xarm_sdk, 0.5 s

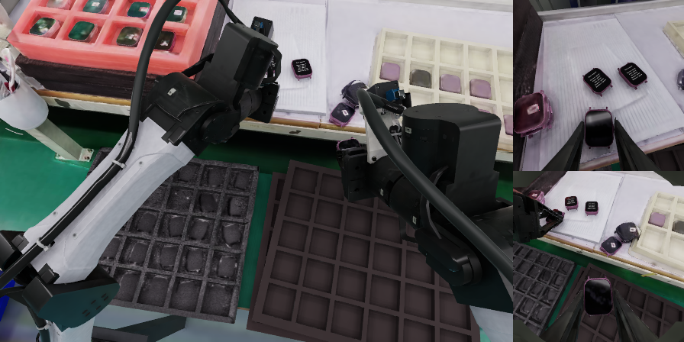R 394 -146 304, 69 24 -69, 33 -94 0, 39. L 522 24 276, 75 -16 -64, -21 -98 0, 38. Camera 170 -23 699, 40 6 -92, 14 -99 0
right.set_servo_cartesian([393.6, -145.8, 304.4, 179.7, -46.5, 19.6])
right.set_gripper_position(358)
left.set_servo_cartesian([522.1, 24.5, 276.2, 179.8, -50.0, -12.2])
left.set_gripper_position(354)

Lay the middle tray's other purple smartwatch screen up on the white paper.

right.set_servo_cartesian([404.4, -128.5, 319.8, 179.9, -47.2, 22.9])
right.set_gripper_position(0)
left.set_servo_cartesian([523.0, 28.7, 279.1, 179.8, -50.2, -11.9])
left.set_gripper_position(0)
